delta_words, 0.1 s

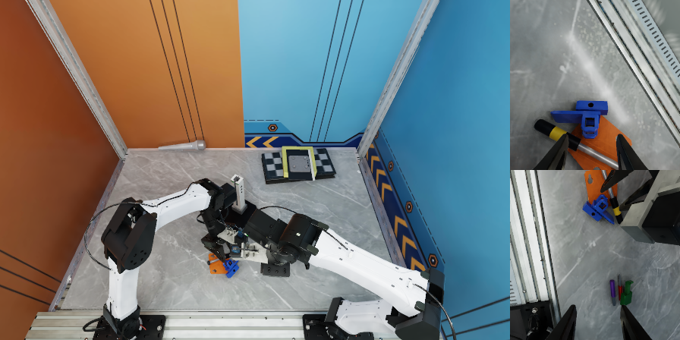R 35 690 259, -18 96 19, 4 -19 98, 40. L -93 809 322, 30 81 -51, -57 -28 -77, 46. Camera 896, 0 77 64, 100 0 0

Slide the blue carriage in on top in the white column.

R close 1 L right 4 down 16 away 1 tipaway 2 cw 1 tipright 1 close 1
